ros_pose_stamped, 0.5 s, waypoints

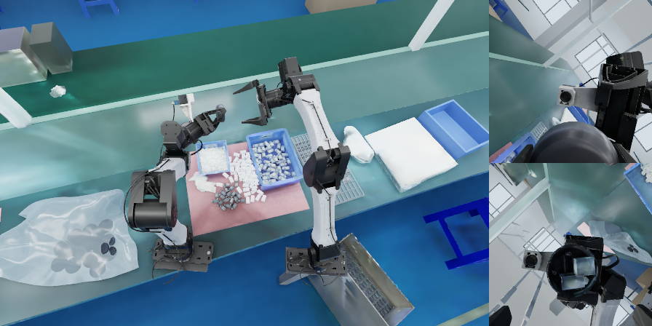R 417 64 284, -11 94 -34, -62 -33 -71, 95. L 406 134 264, 68 -72 12, -51 -34 79, 60. Camera -151 32 940, 48 1 -88, 7 -100 2
right_pose: {position: {x: 0.4167, y: 0.0642, z: 0.2838}, orientation: {x: -0.782, y: 0.239, z: 0.232, w: 0.527}}
right_gripper: {position: 0.0946}
left_pose: {position: {x: 0.4056, y: 0.1336, z: 0.2640}, orientation: {x: 0.661, y: 0.035, z: 0.483, w: 0.574}}
left_gripper: {position: 0.0596}

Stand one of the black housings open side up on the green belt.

right_pose: {position: {x: 0.4057, y: 0.1181, z: 0.2669}, orientation: {x: -0.783, y: 0.237, z: 0.229, w: 0.527}}
left_pose: {position: {x: 0.4061, y: 0.1336, z: 0.2619}, orientation: {x: 0.662, y: 0.040, z: 0.481, w: 0.573}}
left_gripper: {position: 0.0483}
